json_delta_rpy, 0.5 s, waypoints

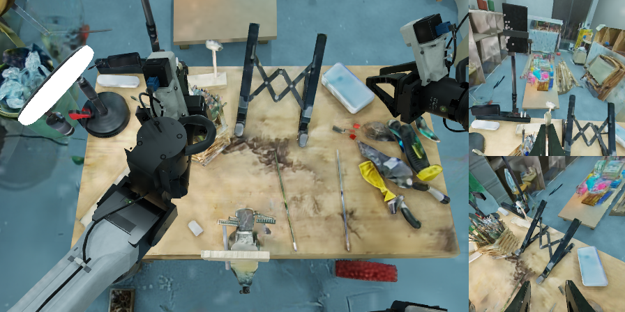R 404 -250 255, 67 55 -50, 53 -82 -19, 36. L 408 75 293, 98 -13 -12, -11 -99 13, 4. Camera 65 22 816, 37 -3 -93, -8 -100 0

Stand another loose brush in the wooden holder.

{"right": {"rotation": {"roll": 0.0, "pitch": 0.0, "yaw": -0.1}}, "left": {"position": {"x": 2.2, "y": -2.1, "z": -24.9}, "rotation": {"roll": 1.2, "pitch": 1.1, "yaw": -0.4}, "grip": 0.00}}
